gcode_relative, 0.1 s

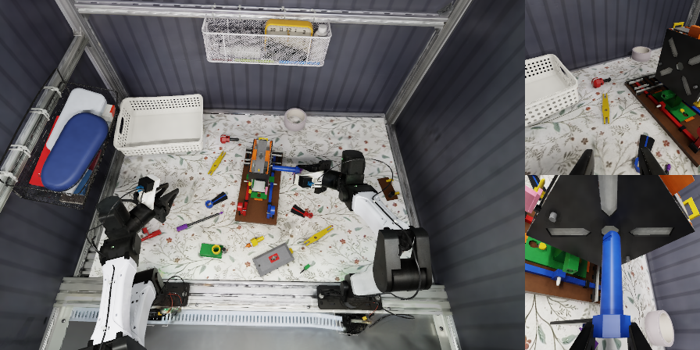R 373 -150 159, 48 78 -40, 71 -7 70, 26. L 273 259 201, 83 -50 -24, -51 -86 0, 36. Camera -100 -15 981, 48 -1 -88, 2 -100 2

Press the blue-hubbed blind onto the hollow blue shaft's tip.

T1 G91 G1 X0.0 Y1.3 Z-0.2 A0.0 B0.0 C0.0 S0.0
T2 G91 G1 X0.0 Y0.0 Z0.0 A0.0 B0.0 C0.0 S35.4
